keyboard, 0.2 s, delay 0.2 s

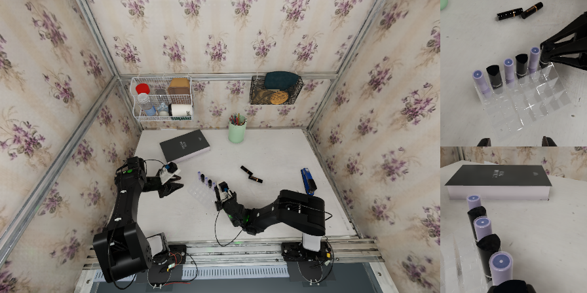R -6 781 386, -46 21 86, 88 0 47, 20. L -173 695 373, 75 55 35, 43 0 -90, 35. Camera 879, 1 77 64, 100 -1 0

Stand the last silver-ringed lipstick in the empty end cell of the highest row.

R> a1 r1 x4
